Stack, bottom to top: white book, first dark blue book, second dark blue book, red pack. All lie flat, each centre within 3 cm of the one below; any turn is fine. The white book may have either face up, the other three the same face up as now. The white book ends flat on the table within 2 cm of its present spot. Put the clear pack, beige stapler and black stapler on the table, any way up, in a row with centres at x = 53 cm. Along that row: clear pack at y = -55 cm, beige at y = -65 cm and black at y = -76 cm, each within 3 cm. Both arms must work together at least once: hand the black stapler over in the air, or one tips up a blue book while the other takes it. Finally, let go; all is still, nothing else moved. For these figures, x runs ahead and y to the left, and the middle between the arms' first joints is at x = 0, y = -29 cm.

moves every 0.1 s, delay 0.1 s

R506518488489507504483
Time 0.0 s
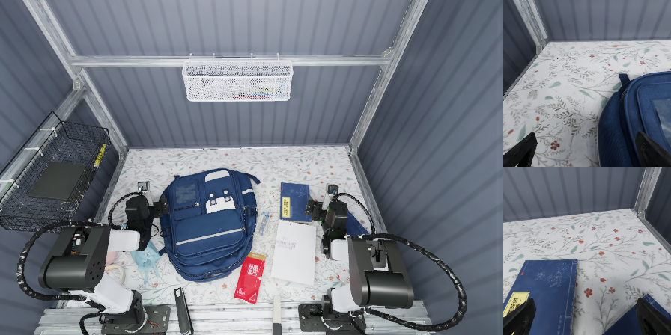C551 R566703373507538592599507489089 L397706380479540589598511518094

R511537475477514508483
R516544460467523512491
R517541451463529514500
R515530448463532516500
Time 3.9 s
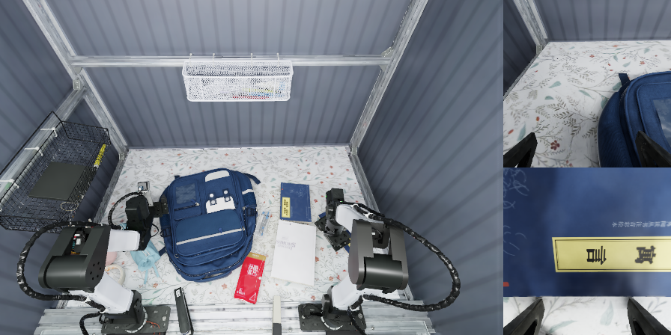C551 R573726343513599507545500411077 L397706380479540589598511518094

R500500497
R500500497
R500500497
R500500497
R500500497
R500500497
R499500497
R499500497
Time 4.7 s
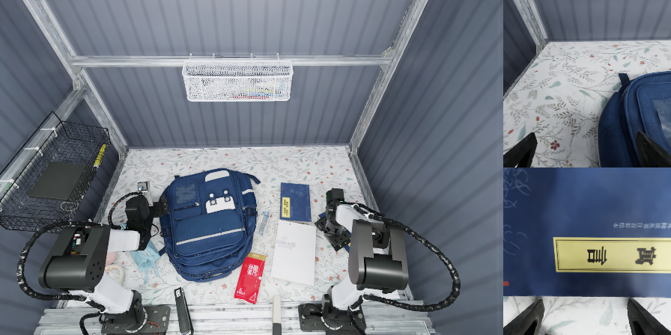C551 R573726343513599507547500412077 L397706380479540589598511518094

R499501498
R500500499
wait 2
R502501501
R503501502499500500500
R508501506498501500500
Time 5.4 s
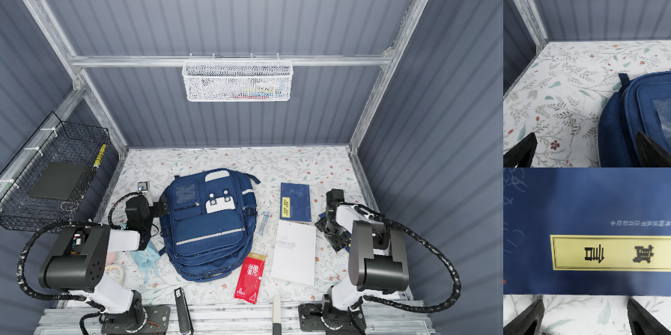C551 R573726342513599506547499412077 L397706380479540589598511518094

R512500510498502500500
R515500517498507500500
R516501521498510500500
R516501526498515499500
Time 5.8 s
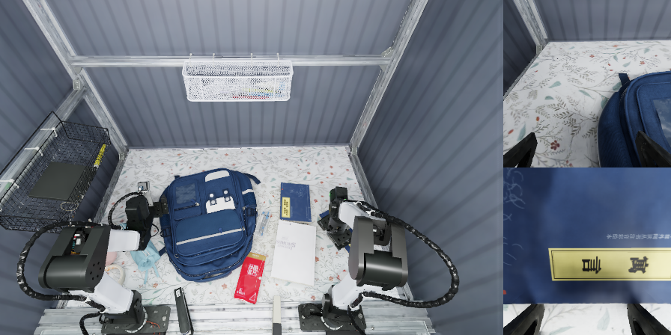C551 R576726345512599503544497410077 L397706380479540589598511518094

R517501530499520499500
R519501532499523498500
R521501533499524498500
R524502532498524497500
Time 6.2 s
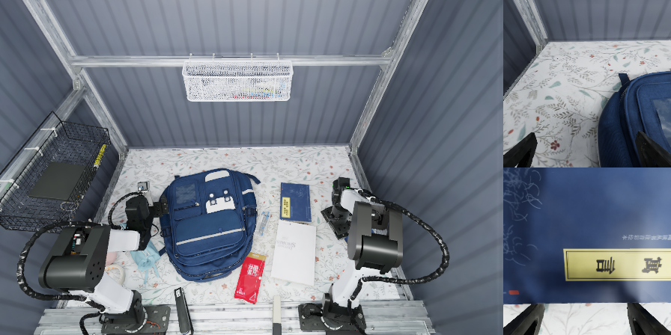C551 R580725354512599500528497404077 L397706380479540589598511518094

R526502531498524497500
R528502529498523497500
R529502528498522497500
R530502526499518496500
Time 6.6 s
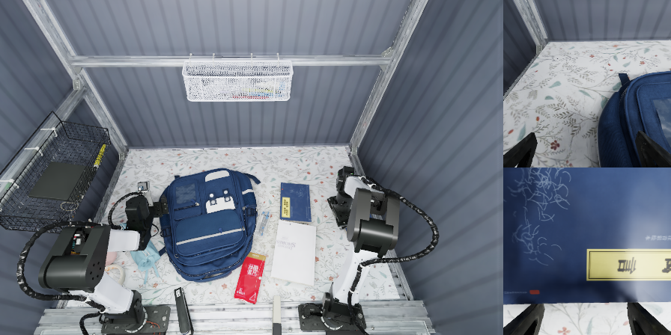C551 R588725366511599497505497400077 L397706380479540589598511518094

R530502524500514496500
R526501518501509496500
R522501515501506496500
R516502510501504496500
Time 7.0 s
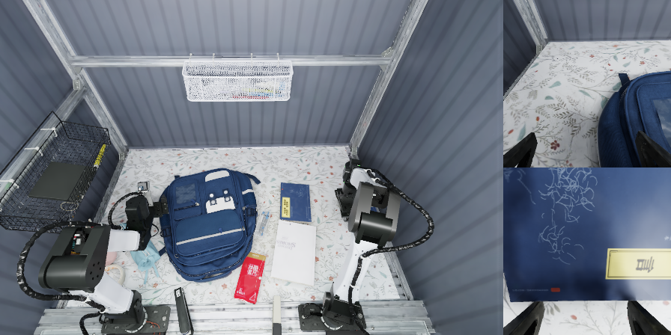C551 R594724371512599498498499400077 L397706380479540589598511518094

R511503507500503497500
R509505504499502497500
R508505504499502497500
R508505504499502497500
R508505504499502497500
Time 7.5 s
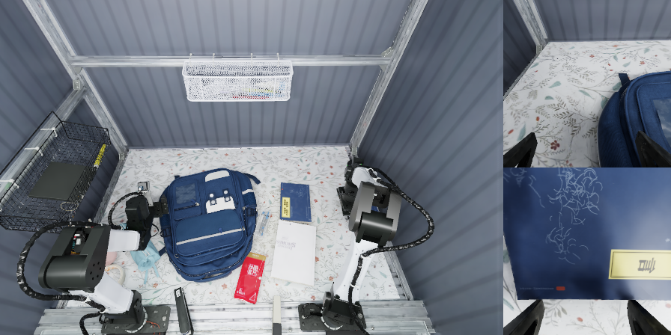C551 R595724372512599498497499400077 L397706380479540589598511518094

R508505504500502497500
R507505503500502497500
R506505502
R505505501
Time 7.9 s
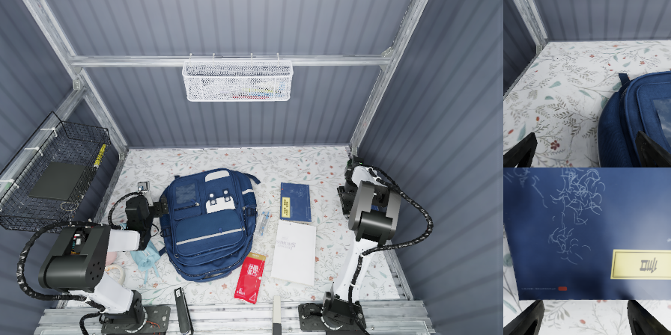C551 R596724373514599498496499400077 L397706380479540589598511518094

R504504500
R503504500
R503504500
R502504500
R502504500
R502504500
R502504500
R502504500
R502504500
R502504500
R502504500
R504504499
R505503499
R507503497
R509503495
R509504494
R510504493
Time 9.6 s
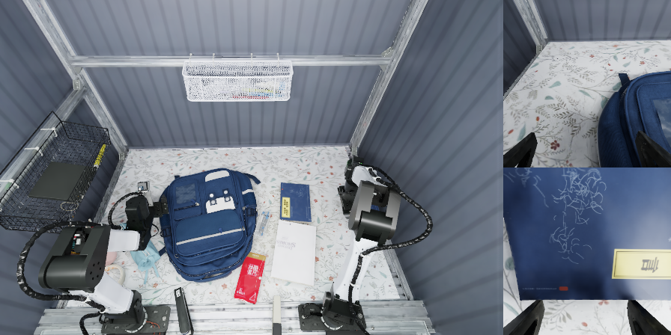C551 R597724373515599498495499400077 L397706380479540589598511518094

R508504493
R503503493
R498501493498498501500
R493497495499497502500
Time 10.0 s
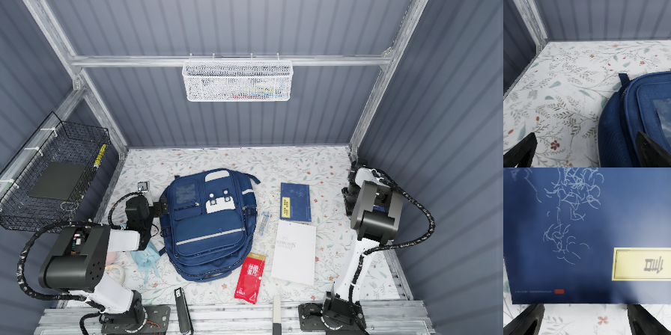C551 R601726373517599499492500400077 L397706380479540589598511518094

R493497495499497502500
R493497495499497502500
R493497495499498502500
R494497496
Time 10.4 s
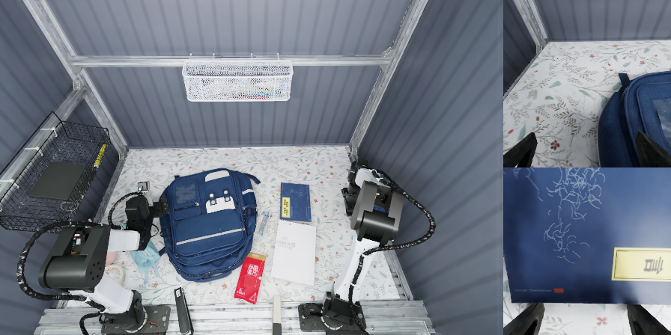C551 R601726372517599499494500400077 L397706380479540589598511518094

R495497496
R495497496
R496497497
R497498498
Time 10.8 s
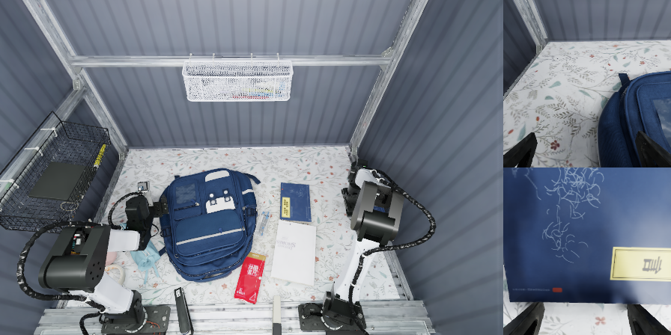C551 R600726372517599499495500400077 L397706380479540589598511518094

R497498499
R497498500
R498498501
R499498502
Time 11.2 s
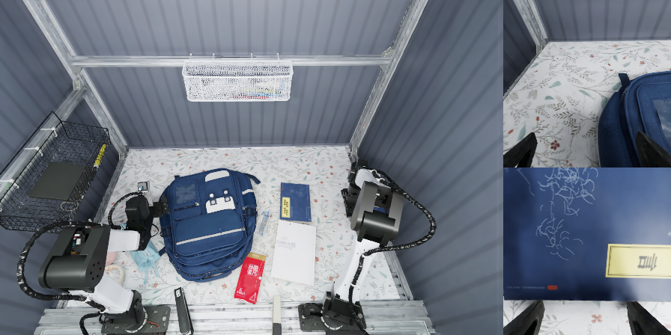C551 R600726371516599498495499400077 L397706380479540589598511518094

R500498502
R500498503
R501498503
R501498503
R501498503
R501498503
R498497501500501500500
R495496499
R490492497498501500500
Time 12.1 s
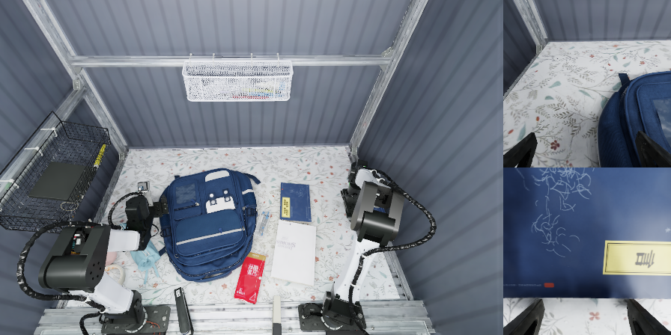C551 R599726370514599496495497400077 L397706380479540589598511518094

R485487496498501501500
R485478496498500500500
R488469496498499499500
R499460500500493494500
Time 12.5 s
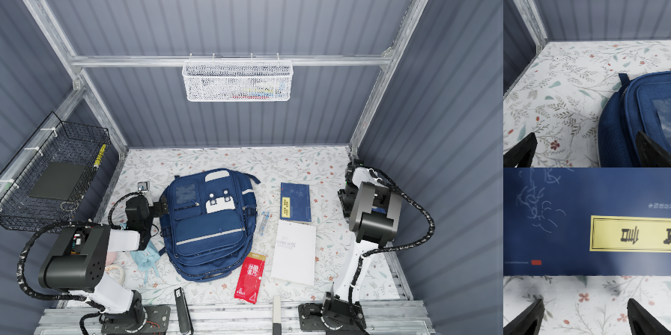C551 R594722368513599492496493400077 L397706380479540589598511518094

R508455504501487490500
R519457505501475483472
R528461506500466476472
R532468503497458471485
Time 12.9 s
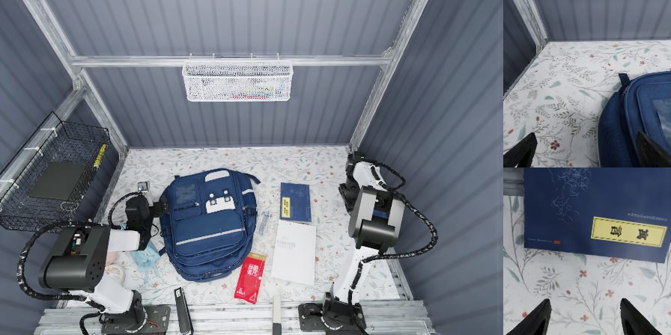C551 R597708368526597499518494402049 L397706380479540589598511518094

R534475500495453467500
R534480498494451466500
R533480500494451465500
R533478503495451465500
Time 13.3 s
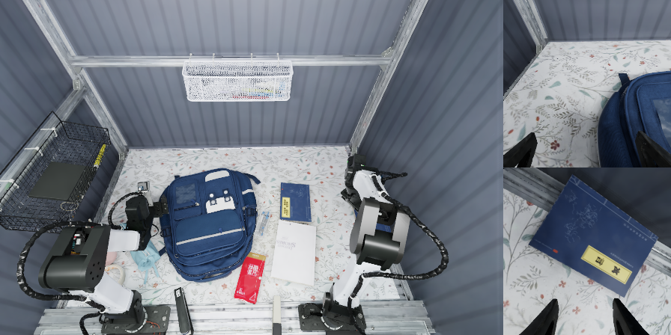C551 R602705361547588509559477423049 L397706380479540589598511518094

R533476504496451464500
R531476504497451464500
R531475503497451464500
R528475504497450463500
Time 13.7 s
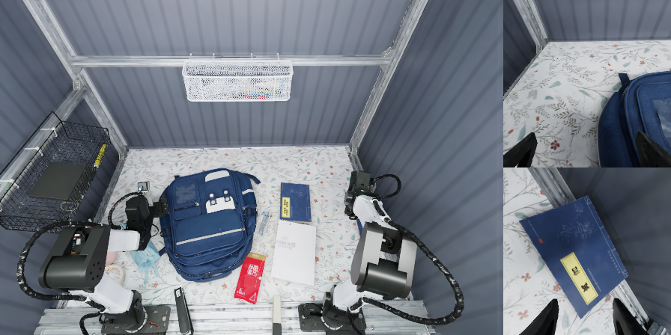C551 R606704354558577526579456456049 L397706380479540589598511518094

R524476505498448464500
R518480505498446464500
R514481505498444464500
R511483504498442463500
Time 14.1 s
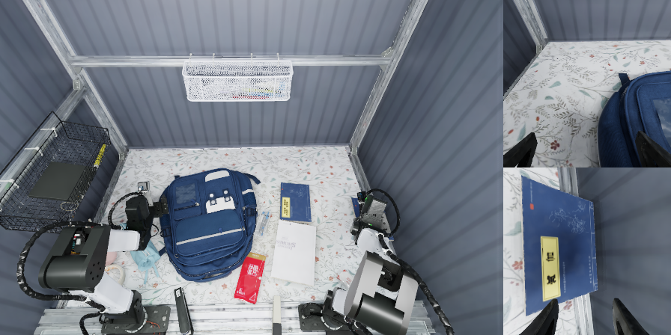C551 R612707344556566550574433505049 L397706380479540589598511518094

R508484502499441463500
R509487498500443463500
R509490494500446464500
R513495494500455468500
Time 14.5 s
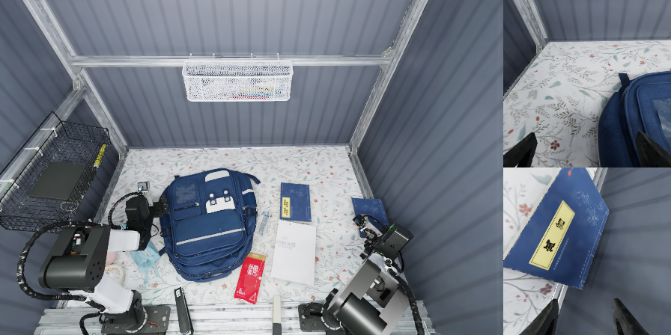C551 R618710336544558569547420538049 L397706380479540589598511518094

R516503494499463472500
R517508499500475479500
R520508502501485484500
R517503506502493490500
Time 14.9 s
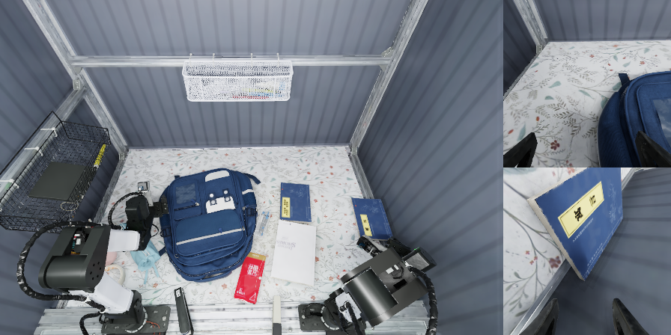C551 R621717331535558573530419550049 L397706380479540589598511518094

R515500507503498494500
R513494508504499494500
R513492508504499494500
R512491507504499494500
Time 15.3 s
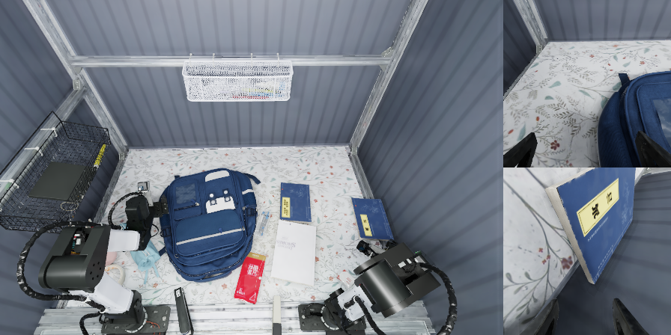C551 R622720331535558573529419551049 L397706380479540589598511518094

R511491507504500495500
R511491507504500495500
R511492506503500496500
R510492505503500496500
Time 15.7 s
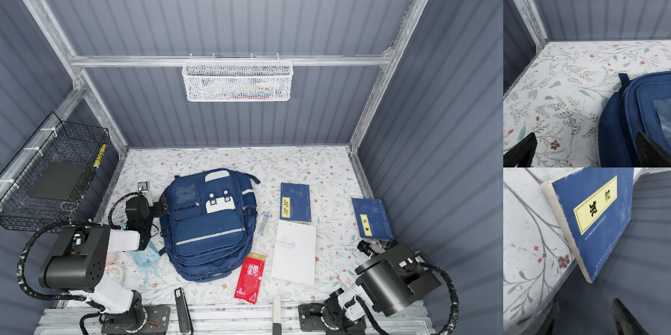C551 R623719332536557574527418550049 L397706380479540589598511518094

R507492504503500497500
R503495503
R500498502
hold
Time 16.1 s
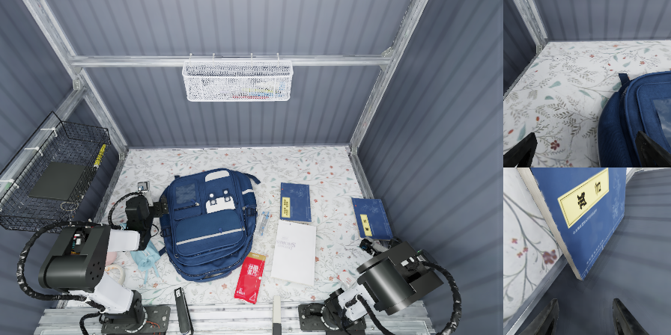C551 R625717333538554575525416548049 L397706380479540589598511518094

hold
hold
R501503504500497499500
R503505508501495498500
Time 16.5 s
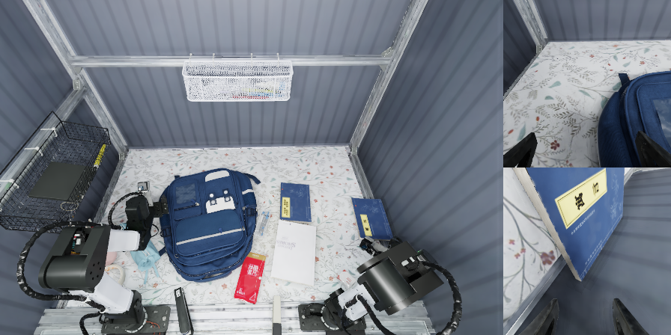C551 R625717333537554576525416548049 L397706380479540589598511518094

R508509513501494497500
R511511517501494496500
R512510520500496496500
R511509522500498496500
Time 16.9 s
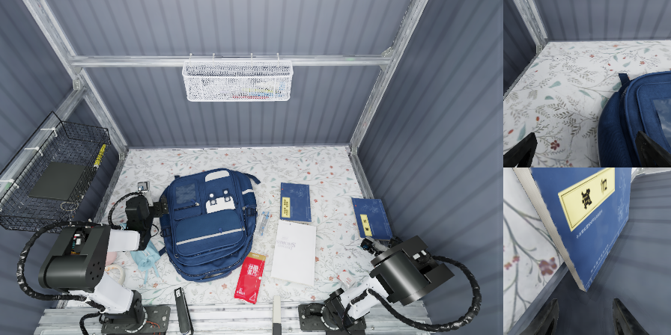C551 R628723337533554577525416548049 L397706380479540589598511518094

R509508521500499496500
R509510518
R507510512498502499500
R503511507497501501500
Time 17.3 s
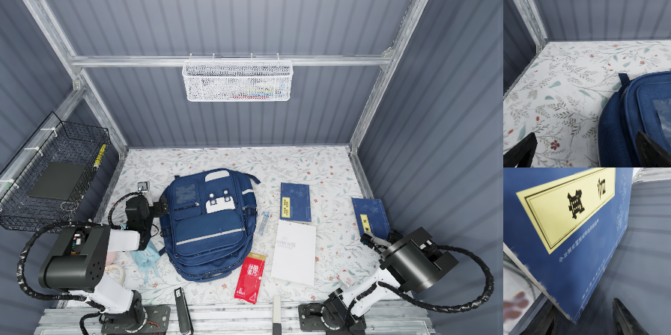C551 R630724345532551580520414547049 L397706380479540589598511518094

R500510501496502502500
R498510498496502502500
R497510497496502502487
R497509497496501502487
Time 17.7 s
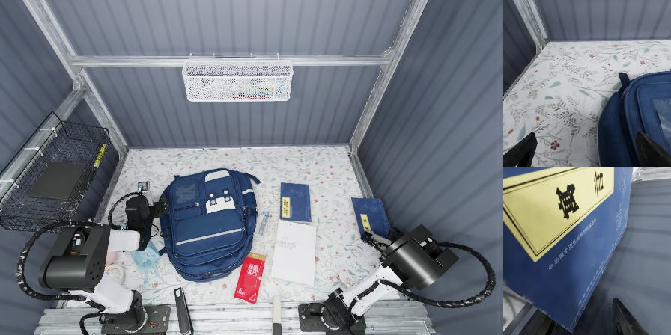C551 R631725346532551580520414547040 L397706380479540589598511518094

R497508497496501502492
R498506497497501501500
R499505498
R499503498
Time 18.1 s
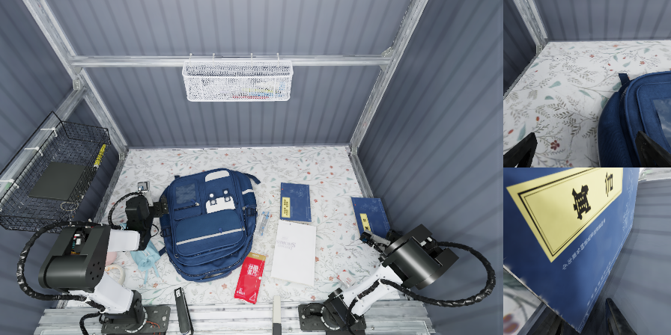C551 R631726345531553579521415549035 L397706380479540589598511518094

R500494501501501499494
R500485504505501499494
R500470507509501498492
R500456510513501496495
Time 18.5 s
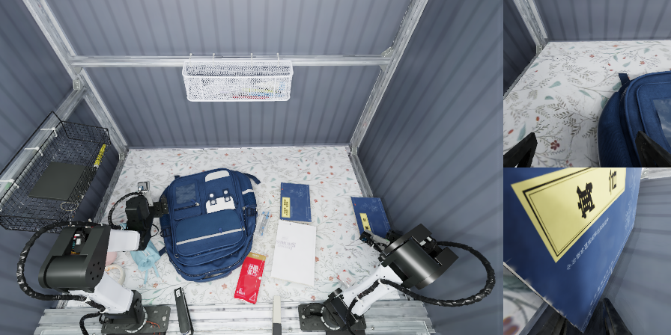C551 R630726345532553578523415548028 L397706380479540589598511518094

R498447511514500495491
R495446510513499495493
R494455508510498495477
R492465506507498496481
